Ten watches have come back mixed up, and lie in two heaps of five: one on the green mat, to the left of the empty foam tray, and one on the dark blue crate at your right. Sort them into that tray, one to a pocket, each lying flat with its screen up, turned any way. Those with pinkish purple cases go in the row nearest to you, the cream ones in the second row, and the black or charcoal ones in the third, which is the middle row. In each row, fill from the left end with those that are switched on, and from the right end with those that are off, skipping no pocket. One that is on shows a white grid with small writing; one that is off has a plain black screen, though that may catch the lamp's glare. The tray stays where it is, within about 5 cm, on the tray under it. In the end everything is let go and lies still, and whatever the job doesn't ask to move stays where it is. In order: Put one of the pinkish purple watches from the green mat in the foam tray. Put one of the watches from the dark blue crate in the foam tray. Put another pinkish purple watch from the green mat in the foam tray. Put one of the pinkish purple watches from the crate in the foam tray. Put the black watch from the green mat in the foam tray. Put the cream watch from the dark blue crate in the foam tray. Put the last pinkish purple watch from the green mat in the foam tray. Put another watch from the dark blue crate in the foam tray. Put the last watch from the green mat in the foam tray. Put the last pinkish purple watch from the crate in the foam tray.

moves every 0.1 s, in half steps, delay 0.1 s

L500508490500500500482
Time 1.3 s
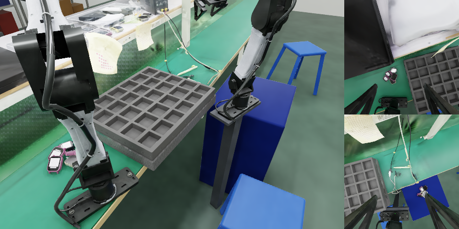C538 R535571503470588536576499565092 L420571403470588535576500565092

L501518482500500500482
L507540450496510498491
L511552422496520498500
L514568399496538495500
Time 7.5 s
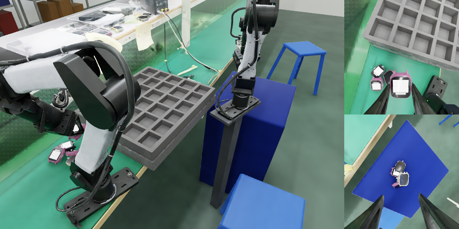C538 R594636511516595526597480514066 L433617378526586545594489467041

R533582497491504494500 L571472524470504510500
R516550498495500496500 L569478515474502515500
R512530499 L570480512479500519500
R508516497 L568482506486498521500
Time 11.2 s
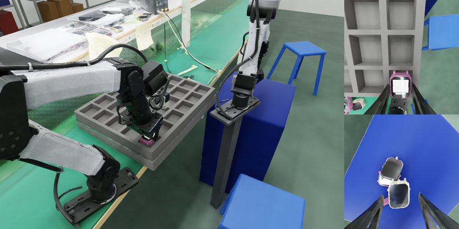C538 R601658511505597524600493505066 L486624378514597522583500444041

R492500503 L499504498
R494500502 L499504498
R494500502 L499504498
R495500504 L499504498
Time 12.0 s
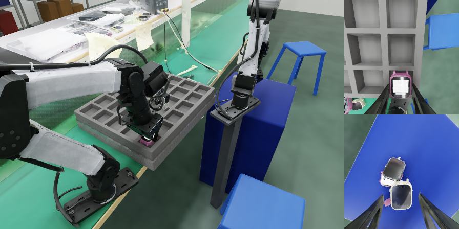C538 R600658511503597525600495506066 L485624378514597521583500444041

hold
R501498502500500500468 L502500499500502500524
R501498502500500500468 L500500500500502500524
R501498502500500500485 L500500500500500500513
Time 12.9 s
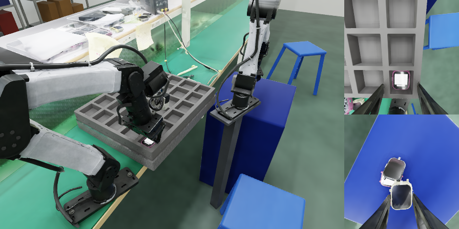C538 R600658511503597525600496506041 L485624378513597521583501444064

L450468510501480494500
L423456521503462488500
R498490501 L407456526508444481500
R498480501 L408466525509438478500
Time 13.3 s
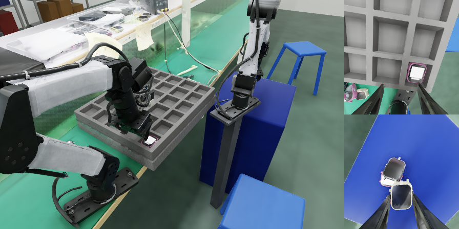C538 R600658511503597525600496506041 L473623379510597521592499461064

R486452501502488499500 L411480515509432478500
R475424504506478498500 L412490507509428478500
R442394504512448496500 L413500498509424478500
R414378506515424496500 L414508493509422476500
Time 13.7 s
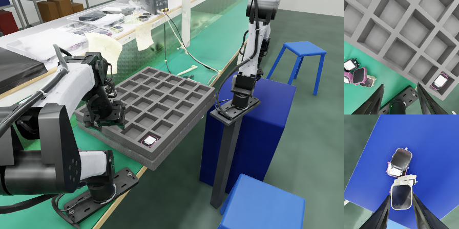C538 R596653505498598518599500512041 L455620382506595530599491507064

R394386496516404498500 L413512491513420477500
R393400491516396501500 L413512491517418479500
R394418483515392503500 L413514486518418481500
R396426479515390503500 L408516482521414481500
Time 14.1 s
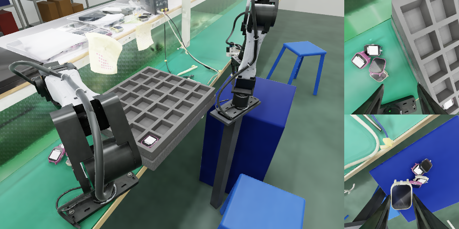C538 R580637501487598515584503555041 L437623380497593537582481554064

R397434473516388505500 L402522474522416483500
R397436470516388505500 L399530466522416483500
R400440465516390508500 L421528469518438484500
R401444460514390509500 L443524475515458486500
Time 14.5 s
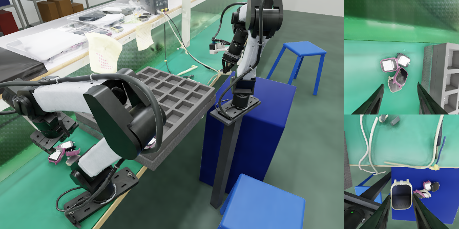C538 R563628493477597504540505592041 L417627374481589541546471584064

R401448452513392510500 L468516491511478492500
R399450446513392513500 L484512499508490494500
R397452438511394514500 L496504505508498497500
R395452432509394516500 L501500504508500497500
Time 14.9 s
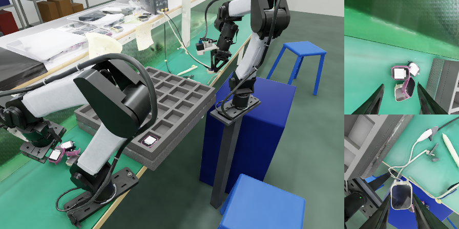C538 R547622483474596489482506598041 L411631371479589541533467588064

R388456417505396516500 L502498506506500498500
R384460405502400516500 L503496508
R392478401498420511500 L503498508
R404490404497438510500 L503498508
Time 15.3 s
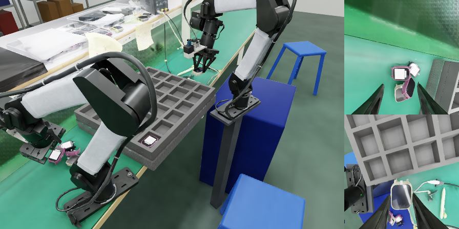C538 R529616469478595476430502571041 L411631371479588542532466588064

R438512439498468507500 L502498506
R465526471499490506500 L501498504
R487526490
R502528486
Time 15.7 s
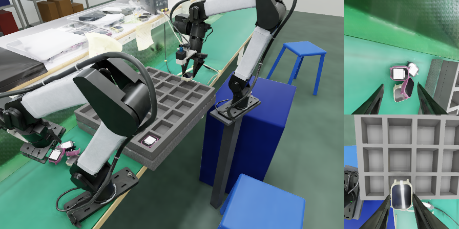C538 R519617460480594472417498555041 L411631372480588543532464588064

R505518486
R503512488
R503510488
R502510489
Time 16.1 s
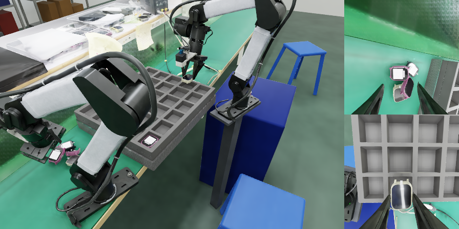C538 R519619460480594472417499556041 L411631372480588544532464588064

R502510489
R502510489
R502506489
R500504493
hold
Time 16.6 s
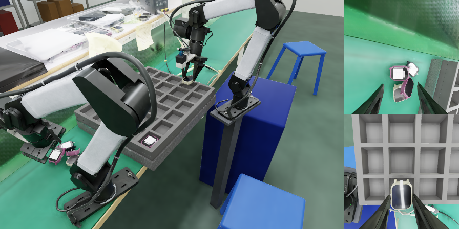C538 R520620459481594471417500556041 L411631372480588544532464588064

hold
hold
hold
R501502502 L500508503
R500506503 L499518506500498500500
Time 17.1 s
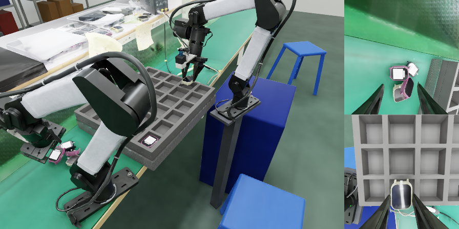C538 R520621459481594471417501556041 L411630372479587544532464587064

R501512504 L503536508502496499500
R501516504 L509548508502496496500
R502516503 L510548507500496493500
R502514503 L510542507500496493500
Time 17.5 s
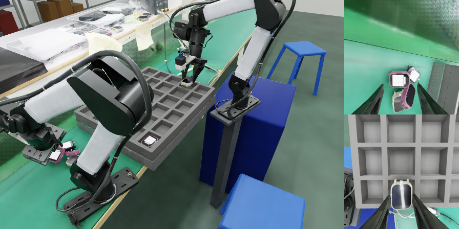C538 R519622459481594471417500556041 L409635374477586545532463587064

R501510504 L508532504498498494500
R501508504 L508526501
R501506504 L507518500
R502504503 L506516498
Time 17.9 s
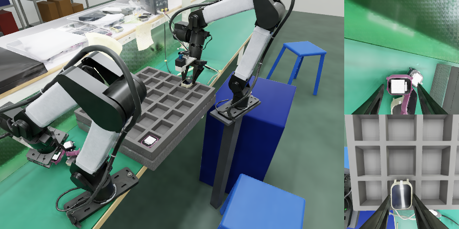C538 R519624459481594471417500556041 L410639375478586546531461587064

R502504503 L505512496
R502502503 L506510495
L506510495
L506508495
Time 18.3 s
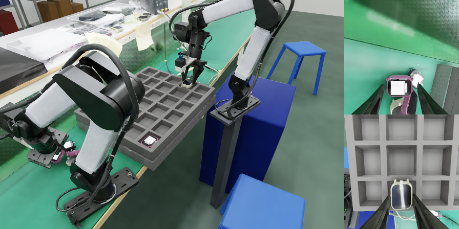C538 R519624459481594471417501556041 L410640375478586546530461587064

L506508495
L504506495
L502504496
L502504496
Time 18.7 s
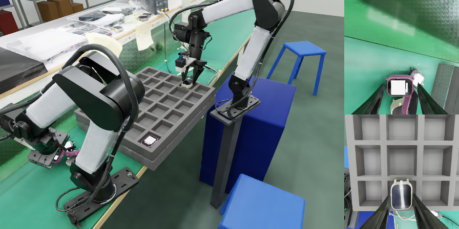C538 R519624459481594471417500555041 L410640375479587545530462587064

hold
hold
hold
hold
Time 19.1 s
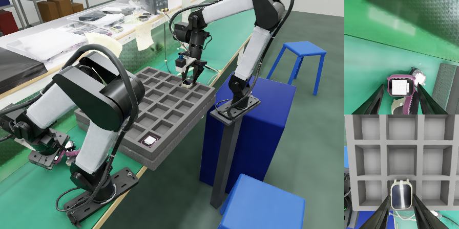C538 R520624459481594471417500555041 L410641375479587544530462588064

R500500500500498500517 L500498500500500500479
R498500501500498500517 L500498500500500500479
R498500501500498500511 L498498501501500502490
L500498500500500500492
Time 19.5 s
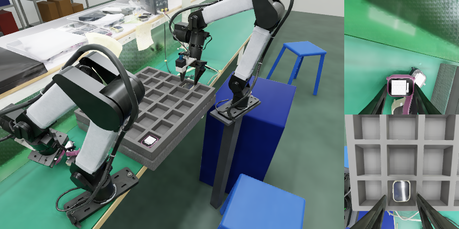C538 R520624459481594471416501555057 L410641375479587544530463588051

L500498500500500500492
L498498501500500500493
R501486504
R503472508500502500500
R533452533503526498500 L500490500
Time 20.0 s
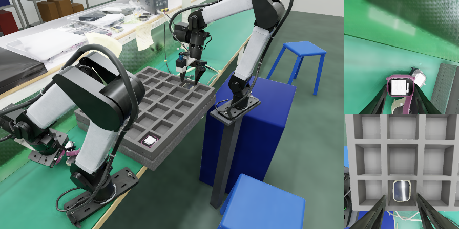C538 R521624459483594470417503555057 L410641375479587544530463588051

R556438560505548496500 L502482499
R576450580511570494500 L514454499498516504490
R584468590514582492500 L520430503497532510490
R589490583511588484500 L529410515497562522490
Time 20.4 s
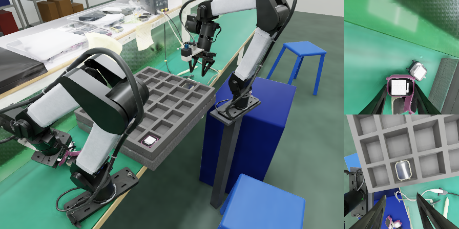C538 R532617470476594477440504580057 L417638372486590542531464588051

R591502576507592482500 L542406526498586527490
R588512566503594480500 L556420530499602528490
R586518560501596482500 L557430532502608529490
R582524555498598481500 L558442533505610529490
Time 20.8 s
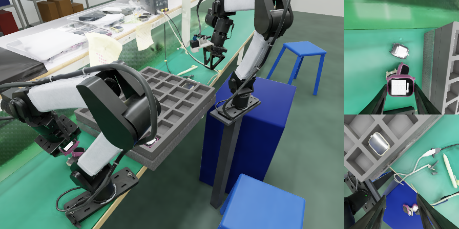C538 R544617482475596489480506598057 L426628373498592540563470571051

R583526552498600481500 L557446535508610527490
R582530551497602482500 L557452532508610524490
R582534548495604484500 L557456532510610523490
R581538547491606484500 L557460532513608520490
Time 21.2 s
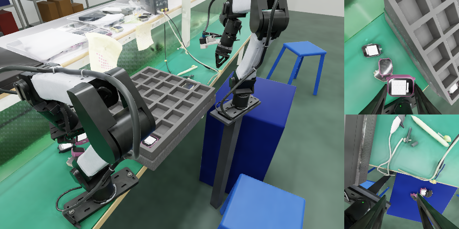C538 R556620493479598503531503595057 L438622376512593536594478525051

R581538544492606486500 L559464531512608519490
R580540545492606486500 L560466529512606516490
R581542544493608488500 L559468528513606513490
R584548547493610488500 L561470527513604513490
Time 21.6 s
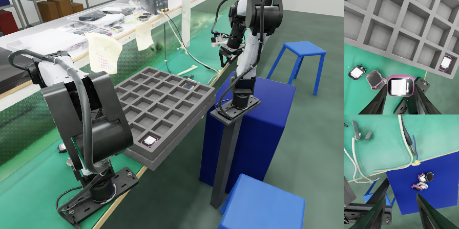C538 R569627504489599512579502561057 L450618380526593525591485462051

R586550547493610488500 L561474527513604510490
R592556551493610488500 L562476525514604509490
R596556557496610488500 L562476525515604506490
R598564566500606487500 L566476527516604505490
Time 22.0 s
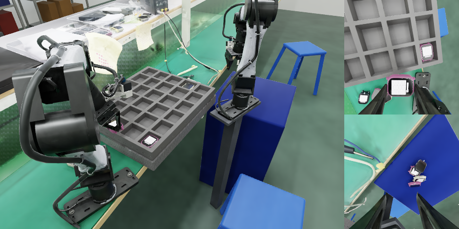C538 R581636511498599510598501518057 L460616382532594512563488423051

R597570572503600485500 L569478531515604503490
R570568549502570486500 L573480530516602501490
R545560529502544489500 L577482529514602499490
R527534515501524492500 L586484530515604496490
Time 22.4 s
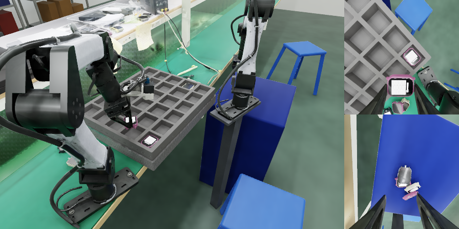C538 R592650521506599509597496476057 L472614385533594497512492401051

R518522504500514493500 L593488532514604495490
R514512499500508493500 L598500533511594492490
R512506499500506493500 L601510534510584490490
R511506494498506494500 L568524526508554491490
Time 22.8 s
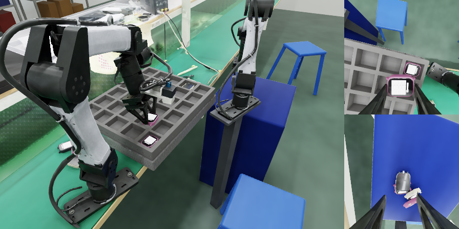C538 R594653523507599510595496471057 L490615389528594480455494411051

R511506494498506494500 L539532521508530491490
R511506494498506494500 L515524513505512494490
R510506493498506494500 L508524501499508496490
R507506492496504495500 L506518498498504497490
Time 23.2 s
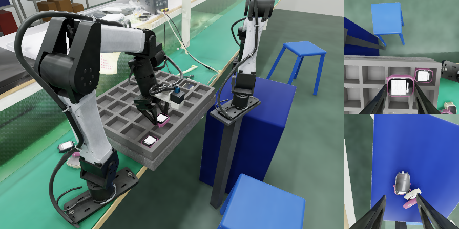C538 R594653523508599510595496470057 L494618392528594482446500416051

R505504494 L506512498
R502502496 L506508498
L506508498
L506508498
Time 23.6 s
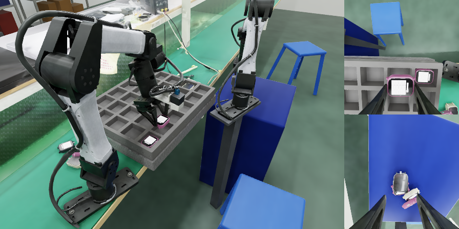C538 R595653522510599509595493468057 L494619392528594481445499416051

L504508499
L504506499
L504504499
L504500499
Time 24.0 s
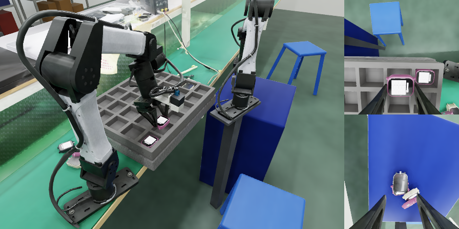C538 R595653522510599509594493468057 L494620392528594481444499417051

L504500499
hold
hold
hold
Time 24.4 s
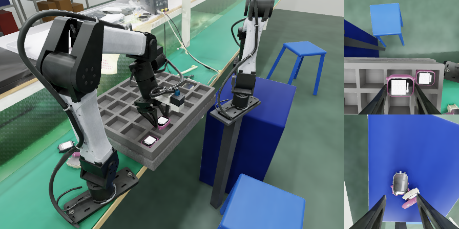C538 R595653522510599509594493468057 L494620392528594480444499417051

hold
hold
R499492496507510502512 L500504503
R498486491514522505512 L499508506
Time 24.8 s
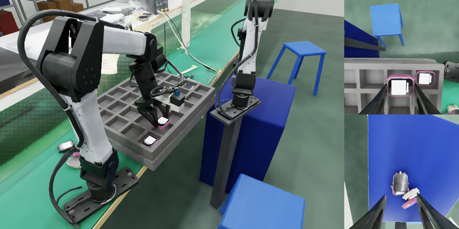C538 R595654522510599509594493468060 L495620392529594480444500417051

R501478482527546512505 L499512506
R506462488544564514500 L500516503
R506462485551576521500 L498516501
R503472480549582528500 L497514500
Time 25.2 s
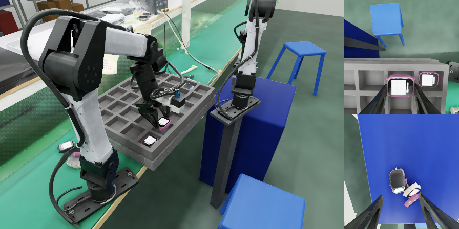C538 R596653518510598519585501448069 L495623393529594480444500417051

R502486476548584536500 L497510500
R502492476549584541500 L500506500
R503502475550580545500
R502510473549576548500
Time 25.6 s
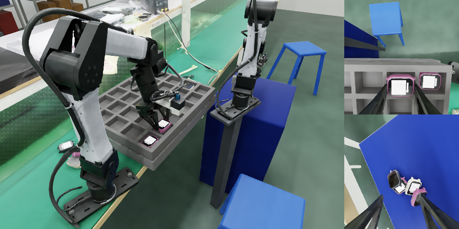C538 R598653513510591540555529421069 L495624393529594480444500417051

R502526476534554537500
R500540480521532527500
R501540494511514517500
R495544494501504512500
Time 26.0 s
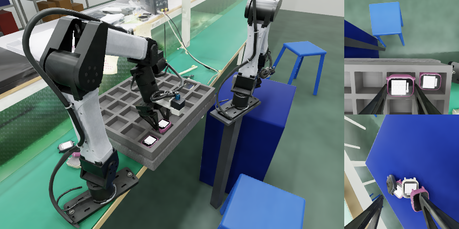C538 R601658509511584554524550417069 L495624393529594480444500417051

R492532499502500509500
R486532495499498508500
R477528490496496511500
R473526488494496512500
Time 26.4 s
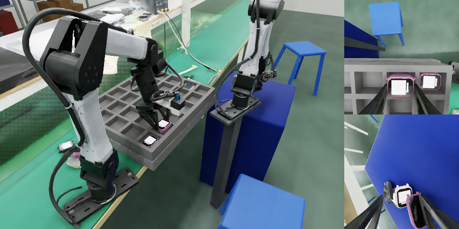C538 R604661511514582556523552418068 L495624393529594480444500417051

R472522489495494514500
R470520490495494514500
R469520489495494514500
R470518490495494514500
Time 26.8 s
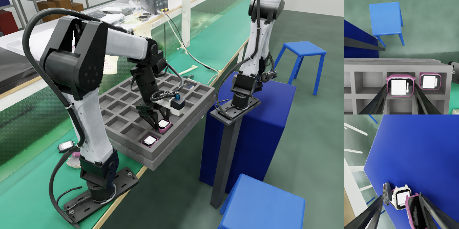C538 R604661511514582556523552418068 L495624393529594480444500417051

R469518489495494514500
R470518490495494514500
R468518491497494512500
R470518490497494512500
R469518489495494514500
R467518490495494514500
R467516490495494514500
R467506487495494514500
R468498484497494512500
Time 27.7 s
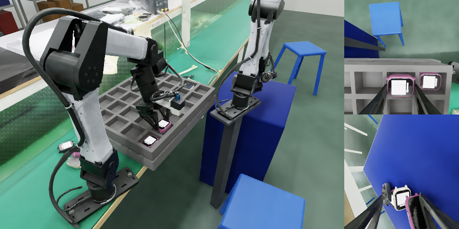C538 R604661510515582555523551417068 L495624393529594480444500417051

R466476478498494514500
R469456476501494512500
R483446488508494504500
R500442507515496496500
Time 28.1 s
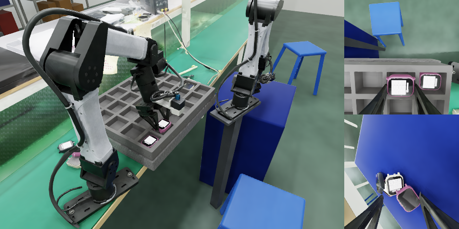C538 R599660504507587549520547414068 L495624393529594480444500417051

R502462506510496497500
R502472506508496497500
R503480508506496498500
R504482509508496497500
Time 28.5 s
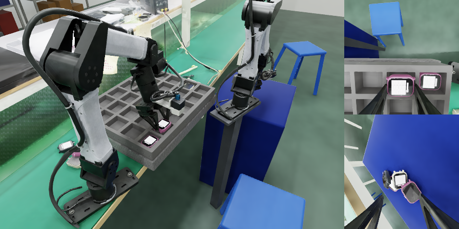C538 R598655504507586551520549415068 L495624393529594480444500417051

R506482511508496497500
R504482512508496497500
R504482512508496497500
R506486511508498497500
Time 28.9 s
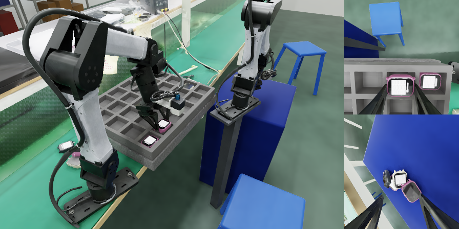C538 R599655504507585552521550416068 L495624393529594480444500417051

R503490508
R502494506
R502494506
R502498503
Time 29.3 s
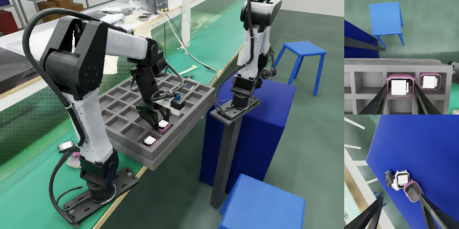C538 R599654505507584554521551417068 L495624393529594480444500417051

R502498503
hold
hold
hold
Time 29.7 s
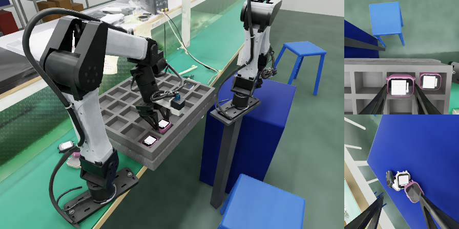C538 R599653505507584554522552417068 L495624393529594480444500417051

R502494493499486498482
R502486486499472498482
R500494480504442499492
R500498487515414496500
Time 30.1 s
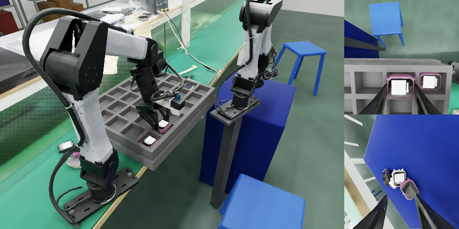C538 R599654501503585552525550417051 L495624393529594480444500417051

R489522496522400496500
R475542504528394494500
R471544515526422495500
R473538521522450493500
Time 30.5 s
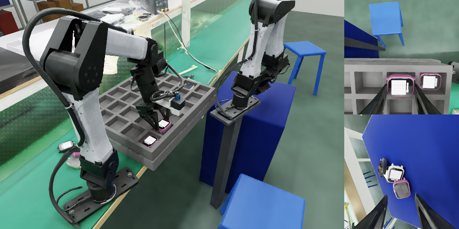C538 R600659499479582554554555437051 L495624393529594480444500417051

R481524522515474496500
R480522510505486504500
R478518504500492507500
R481514505499494506500
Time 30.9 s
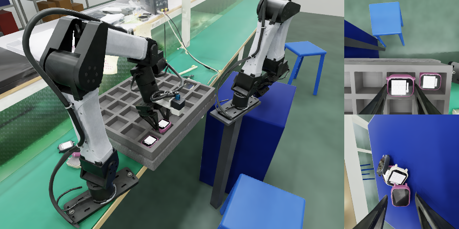C538 R599663502475578557565557450051 L495624393529594480444500417051

R482510503499496506500
R482510499498496507500
R482510499498498507500
R480510497499498508500
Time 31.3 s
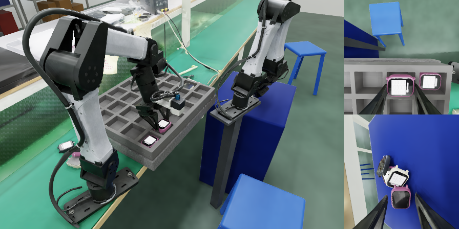C538 R599663502476578558566557451051 L495624393529594480444500417051

R480510497497498510500
R484508495496498508500
R488504497
R493502498
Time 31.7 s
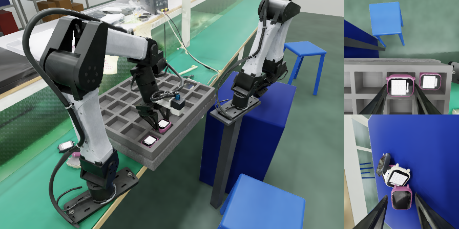C538 R597664502473578557565558451051 L495624393529594480444500417051

R496502498
R498502497
hold
hold
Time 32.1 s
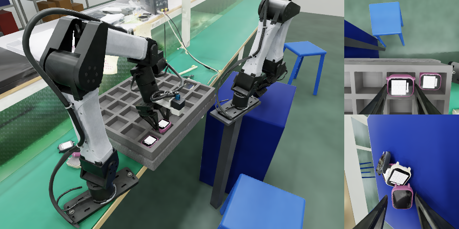C538 R597664502472578556565558451051 L495624393529594480444500417051

hold
R500500500500500500483 L499500498500500500520
R500500500500500500483 L498500501500500500520
R500500500500500500492 L500500500500500500513
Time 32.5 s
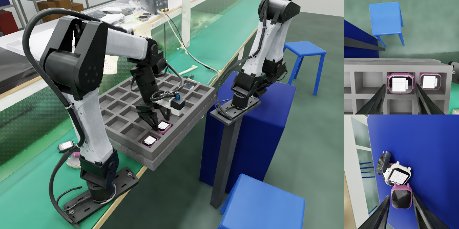C538 R597664502472578556565558451042 L495624393529594480444500417063

R500500500500500500494
R500500500500500500494
R500500500500500500494
R500500500500500500504 L494486499
L490472500500498500500
R500492500 L459450499501470502500
